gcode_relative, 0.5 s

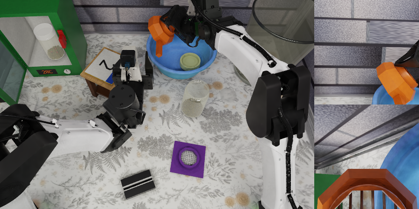R 600 -56 188, 65 54 -53, -3 -68 -73, 66. L 420 49 234, 99 -3 12, -4 -100 4, 56. Camera -3 -2 709, 49 -2 -87, 0 -100 2

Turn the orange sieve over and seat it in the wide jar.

T1 G91 G1 X-7.6 Y0.6 Z26.8 A17.4 B10.4 C-1.6 S39.9
T2 G91 G1 X0.0 Y0.0 Z0.0 A0.0 B0.0 C0.0 S54.9
